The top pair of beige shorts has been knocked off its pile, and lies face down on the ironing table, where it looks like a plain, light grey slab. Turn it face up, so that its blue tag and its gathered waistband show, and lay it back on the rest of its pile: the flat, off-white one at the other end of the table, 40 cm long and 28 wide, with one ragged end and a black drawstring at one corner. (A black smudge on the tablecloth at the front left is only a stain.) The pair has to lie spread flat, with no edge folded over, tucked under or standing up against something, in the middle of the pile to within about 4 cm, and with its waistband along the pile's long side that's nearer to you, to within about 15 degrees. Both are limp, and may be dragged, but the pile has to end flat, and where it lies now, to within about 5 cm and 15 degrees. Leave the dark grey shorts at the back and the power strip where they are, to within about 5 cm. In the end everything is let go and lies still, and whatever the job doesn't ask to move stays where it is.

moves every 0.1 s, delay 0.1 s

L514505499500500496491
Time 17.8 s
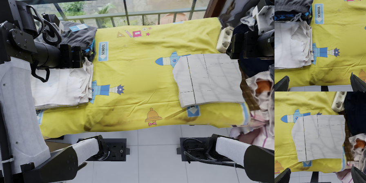C567 R571601322502589546600500496092 L431603324500588548600500500092

L529511499500499492491
L539513498502498489500
L530505497503497490500
L530505496503496489491
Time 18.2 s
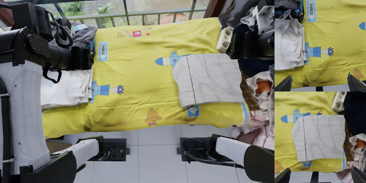C567 R571601322502589546600500496092 L440608324506588546600494499083

L535508498503496487491
L542513496502497484500
L531508496501496486500
L531508495501496485492
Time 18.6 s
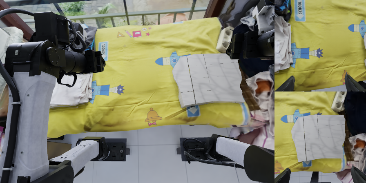C567 R571601322502589546600500496092 L450612324514587548599484500075

L536510497502496484492
L542514495501497482500
L531509495500497486500
L530510495500497485493
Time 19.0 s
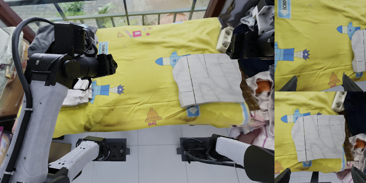C567 R571601322502589546600500496092 L461618324524583550596471501067

L534511497501497484493
L540516494500497482500
L528511494499497486500
L527512494498497486493
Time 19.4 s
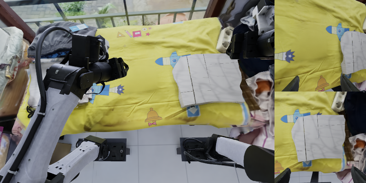C567 R571601322502589546600500496092 L473624324535578552590457503061

L531512497500497484493
L538518495499498483500
L527514493498498487500
L526514493497497487500
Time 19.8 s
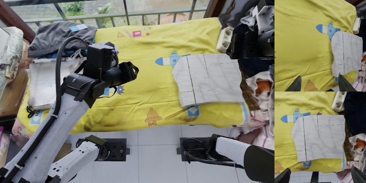C567 R571601322502589546600500496092 L482630324544572554585447503054

L529515496500497486500
L534520496499498485500
L522517495497497489500
L521520497496497490493
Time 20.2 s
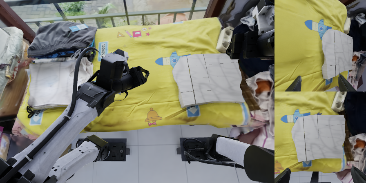C567 R571601322502589546600500496092 L492635323553564555576435502054

L526523499498497490493
L531530498497498490500
L520525497496497494500
L518525499496496495500
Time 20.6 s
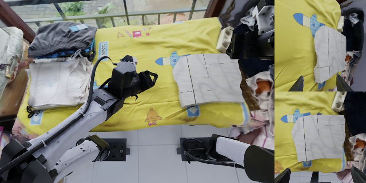C567 R571601322502589546600500496092 L502642323560557555568427502048

L523524502499497495500
L527532501498497495500
L517528499496497498500
L515527505497497499500
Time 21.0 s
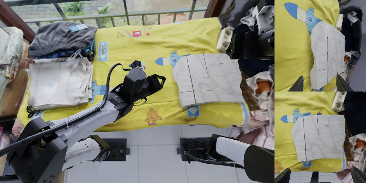C567 R571601322502589546600500496092 L511652323563555555564423504048

L518524513499497499500
L520529514
L516520511
L516508515
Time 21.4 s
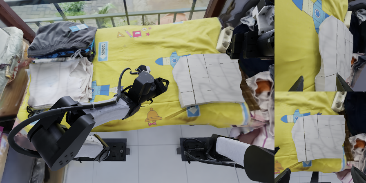C567 R571601322502589546600500496092 L515662325562557554564424507048

L517500518504499497500
L517501519503499497500
L514501516
L513499514
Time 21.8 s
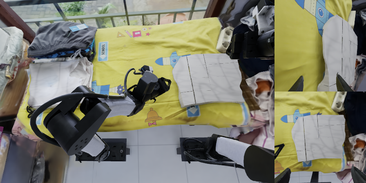C567 R571601322502589546600500496092 L518667329561557555564424507048

L512496513503500498500
L511496513503500498500
L511496513503500498500
L511496513503500498500
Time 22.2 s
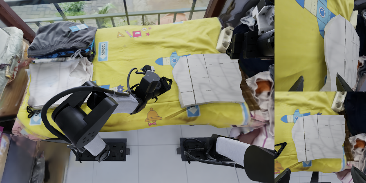C567 R571601322502589546600500496092 L520670331561557555564424507048

L511496512503500498500
L509494510503500498500
L508492509503500498500
L507491509503500498500
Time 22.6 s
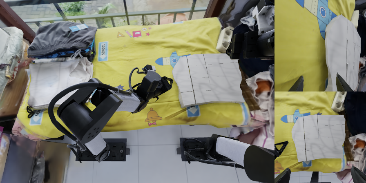C567 R571601322502589546600500496092 L521671331561557555564424508048

L507491509503500498500
L507491508503500498500
L507491508503500498500
L506493506
L503497504
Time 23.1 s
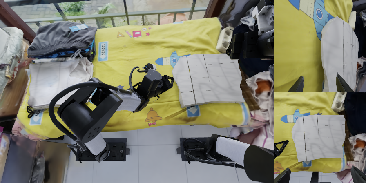C567 R571601322502589546600500496092 L522669333562555556563423506048

L501499502
hold
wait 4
L507505506
L513509511
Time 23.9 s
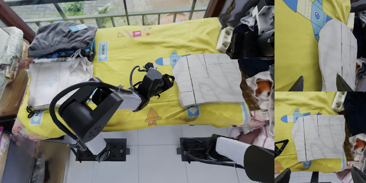C567 R571601322502589546600500496092 L523669334562554556563422506048

L514511512
L512510509499500500494
L511506507500500500494
L510505506
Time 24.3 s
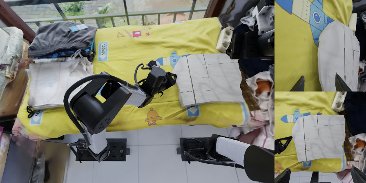C567 R571601322502589546600500496092 L527672339562555557563423506043

L509505504
L507504503
L506505502
L507504503
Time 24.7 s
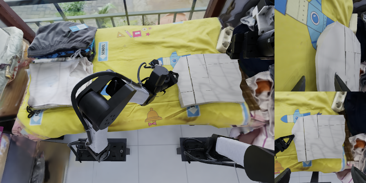C567 R571601322502589546600500496092 L529673341562555557563423505042

L507505503
L505504501
L503503499499501500460
L502502498499501500460
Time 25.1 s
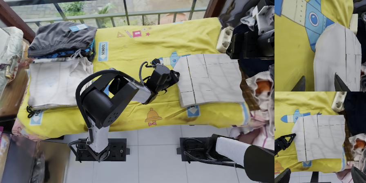C567 R571601322502589546600500496092 L531674342561554557563423505030

L502501498499501500483
L502501498499501500484
L502501498499501500484
L502501498
L502501498
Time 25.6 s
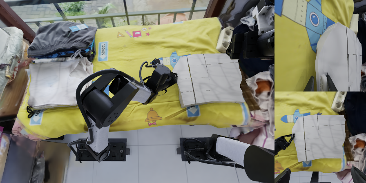C567 R571601322502589546600500496092 L531675342561555557564423506017

L502501498
L501500498
L501500498
L501500499
hold
L501500498
L501500499
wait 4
L502495499499500507490
L502490499499500515490
L503482499501500520490
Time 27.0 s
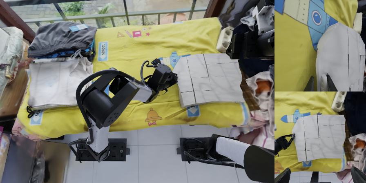C567 R571601322502589546600500496092 L531675342556562554569429510017

L502478500503501522490
L503479501504502523490
L504480502504502523490
L505482502504502523490
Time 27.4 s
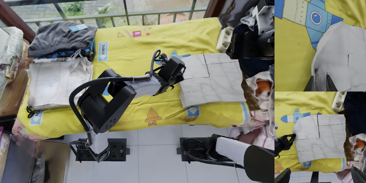C567 R571601322502589546600500496092 L532670341539576552586449511017

L507485504504502523490
L506488506504502524490
L506488507504501524490
L502478506504501522490
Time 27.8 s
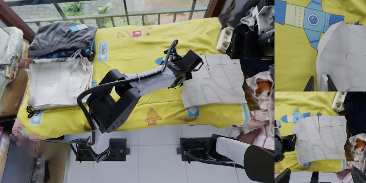C567 R571601322502589546600500496092 L535666341521584550595471509017

L499469507504501520490
L494459507504501515490
L492453510505500511490
L485451511505499509490
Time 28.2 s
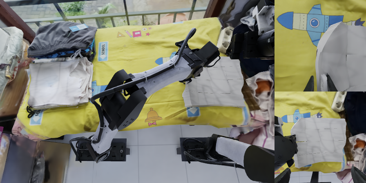C567 R571601322502589546600500496092 L536656339505588548599490507016

L482451511505499509490
L472454510505499508490
L466454511506499506490
L456454510505499505490
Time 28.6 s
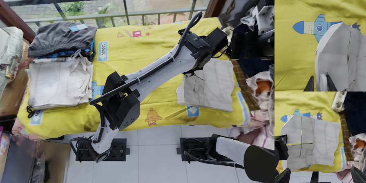C567 R571601322502589546600500496092 L532642338499588547600498505016

L446444511506498503490
L457447512508498500490
L470461510508498499490
L480480507505498501490
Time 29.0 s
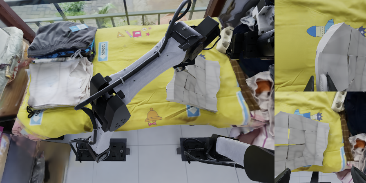C567 R571601322502589546600500496092 L522632339497588548600501504016

L483491506504497503490
L483492507504497503490
L483492507503497503490
L484491506503497502490
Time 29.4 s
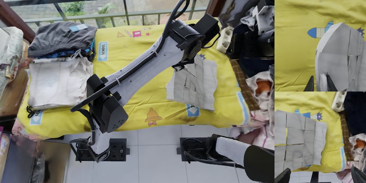C567 R571601322502589546600500496092 L521631339497587549600502504016

L488490505503498501490
L493491502503498500490
L497495501
hold
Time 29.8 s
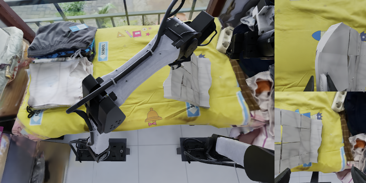C567 R571601322502589546600500496092 L518628341495586551600502506016

L500502500
L501502500
L501502500
hold
L501502500
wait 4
L489496507499501502490
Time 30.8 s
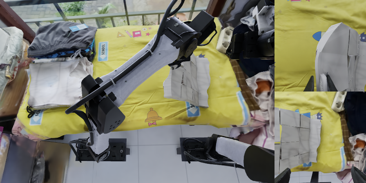C567 R571601322502589546600500496092 L518628341495585552600502506016

L478490515499501503490
L469484522500501504490
L479481518501502502490
L481476517502504501490
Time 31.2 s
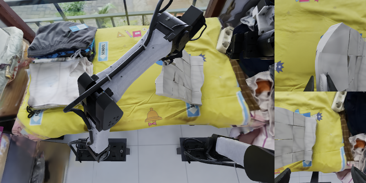C567 R571601322502589546600500496092 L509627345489586549599507509016

L479474516502505501490
L472473519502505502490
L479476514502505501490
L479473512503505501490
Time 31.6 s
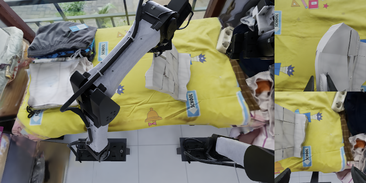C567 R571601322502589546600500496092 L500623351486586548599511509016

L477471509502505501490
L470467511502505502490
L478470510503505500490
L477471507504505502490
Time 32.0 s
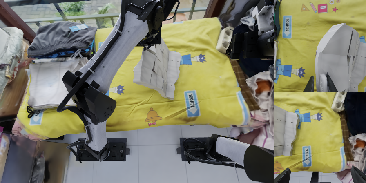C567 R571601322502589546600500496092 L488618355482586548598516508016

L474471503503505504490
L467468503503505506490
L475470504504504504490
L473469503504504506490
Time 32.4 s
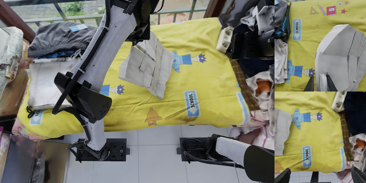C567 R571601322502589546600500496092 L480614356478586547598521507016

L470469501503504508490
L463468501503504510490
L472473502504504508490
L470473501504504509490
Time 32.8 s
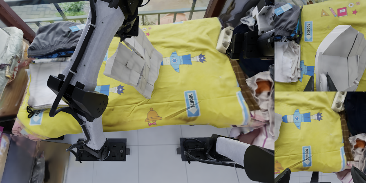C567 R571601322502589546600500496092 L470609356472584546596529506016

L467471499504504511490
L460469498503503512490
L468471498504503510490
L468472498504503510490
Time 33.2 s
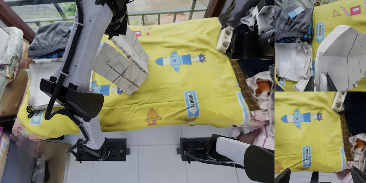C567 R571601322502589546600500496092 L459604356464581546592538505016

L466472497503504511490
L458473497503503513490
L467477497502503511490
L467479495502503511490
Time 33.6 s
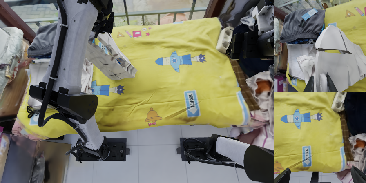C567 R571601322502589546600500496092 L447598355457577547588546505016

L466481494500504510490
L460481493500503511490
L468483494500503509490
L468485494500503509490
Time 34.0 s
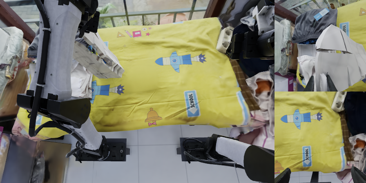C567 R571601322502589546600500496092 L436594354451573548584553505016

L466488494500503509490
L460489493499503510490
L470490493498504508490
L469491493498504508490
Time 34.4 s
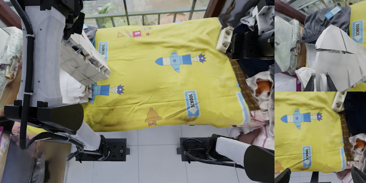C567 R571601322502589546600500496092 L424591352446569548581559506016

L467494495499504507490
L461496493499504507490
L472496494498505505490
L473496494498506504490
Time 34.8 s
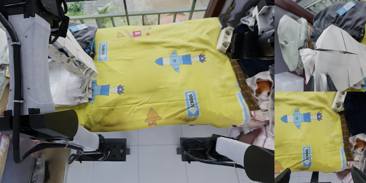C567 R571601322502589546600500496092 L409590349441565547576565507016

L471496496498506504490
L464496495499505504490
L475496497499505504490
L476496498499506503490
